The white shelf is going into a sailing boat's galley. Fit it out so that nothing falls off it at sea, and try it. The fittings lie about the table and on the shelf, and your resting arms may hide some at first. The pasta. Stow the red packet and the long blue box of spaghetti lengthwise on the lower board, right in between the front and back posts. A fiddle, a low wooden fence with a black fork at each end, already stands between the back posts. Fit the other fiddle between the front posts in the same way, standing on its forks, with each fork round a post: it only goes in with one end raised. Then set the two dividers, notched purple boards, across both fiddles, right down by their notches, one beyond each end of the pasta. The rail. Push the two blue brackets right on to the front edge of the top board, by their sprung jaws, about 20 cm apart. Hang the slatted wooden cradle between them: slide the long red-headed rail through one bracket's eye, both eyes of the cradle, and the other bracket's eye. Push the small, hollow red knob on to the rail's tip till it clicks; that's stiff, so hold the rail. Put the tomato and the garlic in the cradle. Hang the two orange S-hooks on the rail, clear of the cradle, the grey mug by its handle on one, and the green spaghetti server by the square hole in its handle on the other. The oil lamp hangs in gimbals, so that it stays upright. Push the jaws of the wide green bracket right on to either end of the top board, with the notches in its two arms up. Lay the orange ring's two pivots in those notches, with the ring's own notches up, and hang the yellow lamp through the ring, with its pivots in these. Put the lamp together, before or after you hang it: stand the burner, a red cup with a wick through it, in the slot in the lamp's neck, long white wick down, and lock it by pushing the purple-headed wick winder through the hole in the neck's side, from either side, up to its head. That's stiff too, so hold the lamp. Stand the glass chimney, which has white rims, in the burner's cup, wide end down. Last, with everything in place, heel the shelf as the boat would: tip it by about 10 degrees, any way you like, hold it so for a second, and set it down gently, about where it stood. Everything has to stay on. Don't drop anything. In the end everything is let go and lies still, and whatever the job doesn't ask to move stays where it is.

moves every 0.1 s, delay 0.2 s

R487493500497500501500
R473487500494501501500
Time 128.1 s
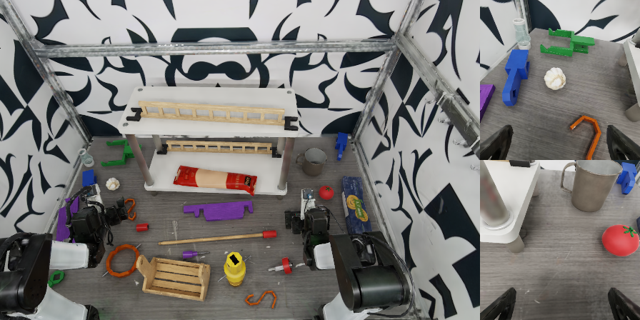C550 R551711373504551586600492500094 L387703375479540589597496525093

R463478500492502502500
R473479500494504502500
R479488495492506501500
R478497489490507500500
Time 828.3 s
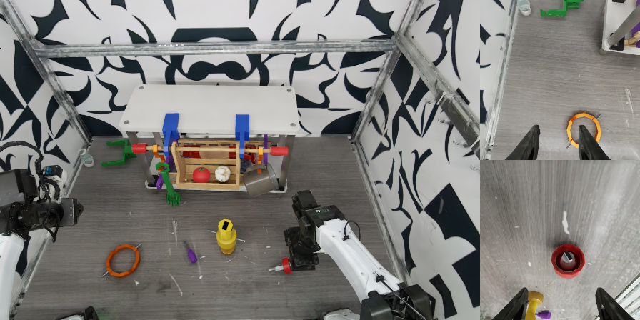C550 R535703328482598504511506401069 L386667347494581558600501510040

R500504491494501504500
R498502491495500503500
R498501490495500503500
R498501490495500502500
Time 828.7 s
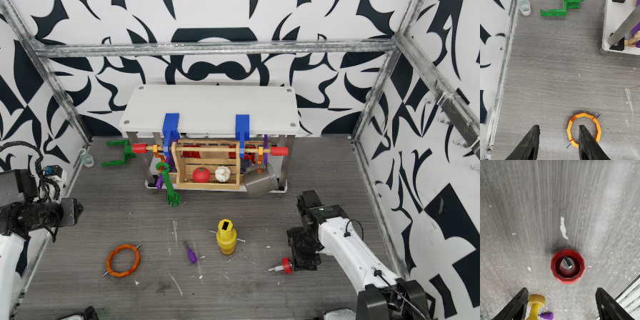C550 R536704328481598503509504401069 L386667347494581558600501510040

R498501490495500502500
R498501490495500502500
R499501490495500502500
R498501490495500502500
R498501490495500502500
R499501490495500502500
R498501490495500502500
R498501490495500502500
R499501490495500502500
R499501490495500502500
R498501490495500502500
R498501490495500502500
R499501490495500502500
R499501490495500502500
R499501490495500502500
R498501490495500502500
R499501490495500502500
R499501491495500502500
R499501492496500501500
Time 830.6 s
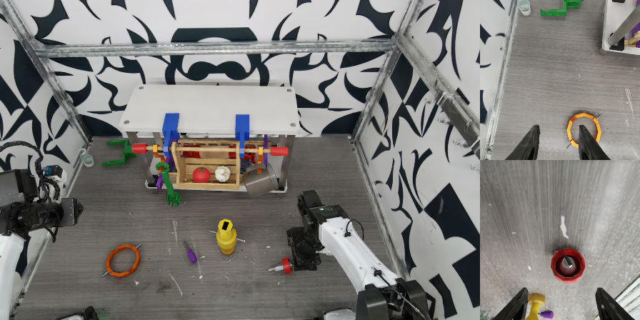C550 R536704328480598502509504401069 L386667347494581558600501510040

R499501492496500501500
R499501492496500501500
R499501492496500501500
R499501492496500501500
R499501492496500501500
R499501492496500501500
R499501492496500501500
R500501493497500500500
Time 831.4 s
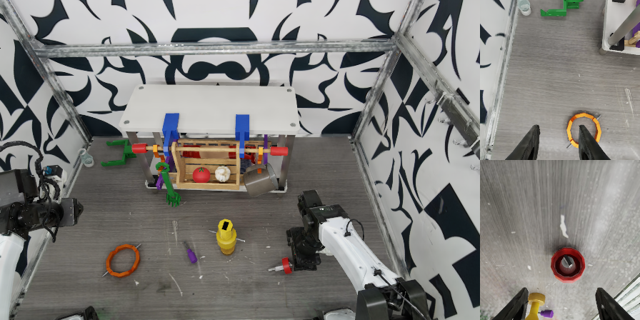C550 R536704328479598502509504400069 L386667347494581558600501510040

R500501495
R500500497
R500500498
R500499498
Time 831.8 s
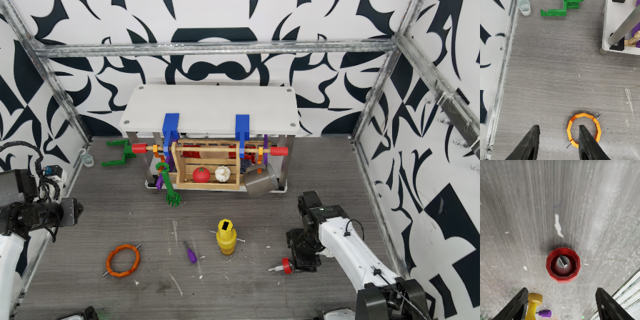C550 R536705326479598499509501400069 L386667347494581558600501510040

R500500498
R500499498
hold
hold
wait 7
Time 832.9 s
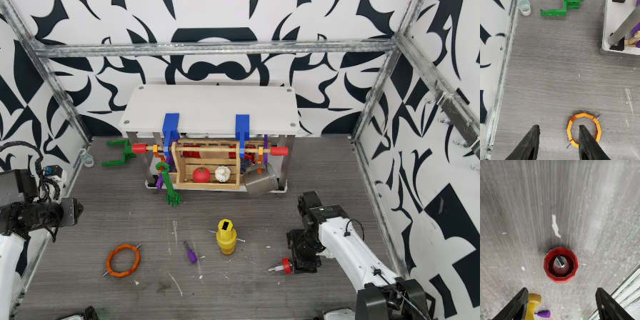C550 R536705326479598499509501400069 L386667347494581558600501510040

R499499507503502501500
R497499514505504502500
R492509514506506502500
R487519513506507502500
R487525509504506502500
R489525508503504502500
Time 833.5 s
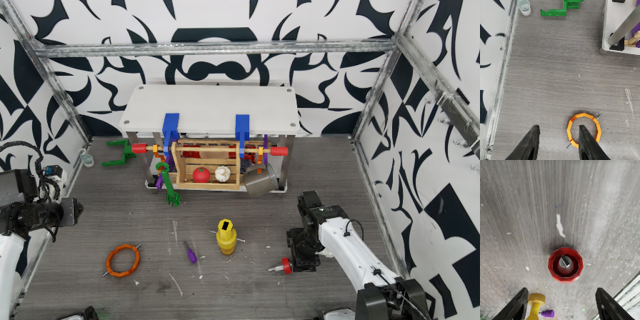C550 R535707328478598502506504400069 L386667347494581558600501510040

R493516510503503502500
R493513511504502502500
R493512509504501501500
R493514506503501501500
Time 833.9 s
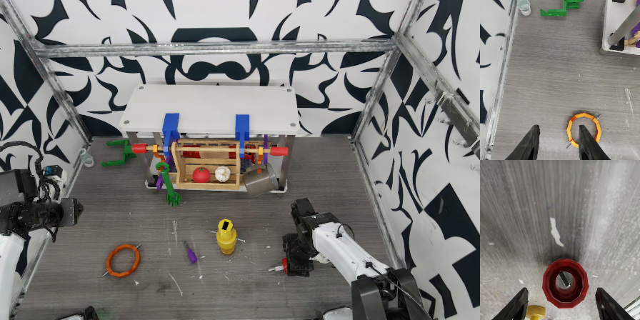C550 R533713328478597502503503400069 L386667347494581558600501510040

R496511502501500500500
R499507500500499500500
R501504497499498500500
R502503494498497499500
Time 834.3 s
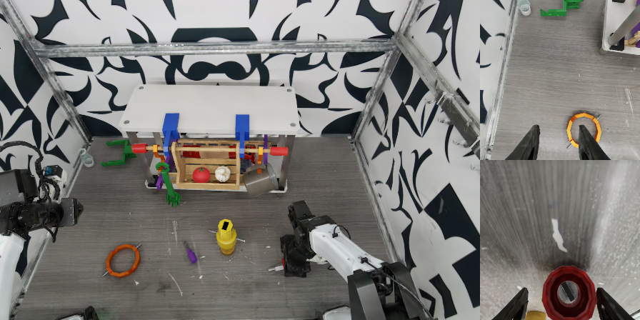C550 R532716328477597503503503400069 L386667347494581558600501510040

R502504492497497499500
R502503493497497499500
R502503494498498499500
R501503496
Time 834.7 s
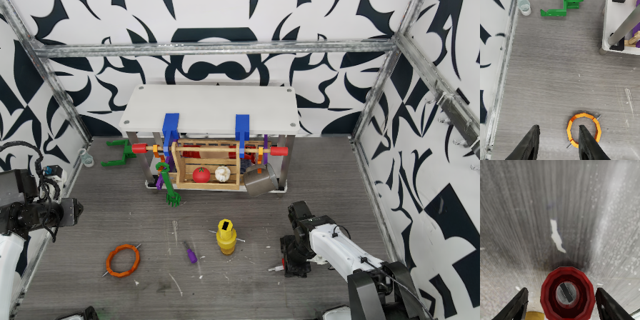C550 R532716327478597501504502400069 L386667347494581558600501510040

R501503497
R501503497
R501503497
R501503497
R501503497
R501503498
R501502498
hold
